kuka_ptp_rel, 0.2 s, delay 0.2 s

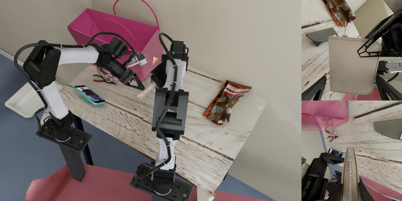R joints 16 90 79 -56 -28 36, 306 -33 202, 15 56 -81, -12 -81 -58, 18. L joints -20 85 55 -31 56 1, 276 18 178, 5 -87 -48, -55 -43 72, 91. Camera -449 -423 1064, 58 31 -75, 48 -88 1

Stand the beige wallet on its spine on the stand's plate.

R: PTP_REL {A1 -0.56, A2 0.63, A3 0.39, A4 -0.49, A5 -0.20, A6 1.69}
R: GRIP(4.0)
L: PTP_REL {A1 3.45, A2 -3.44, A3 2.83, A4 -6.78, A5 -4.46, A6 1.42}
L: GRIP(91.8)
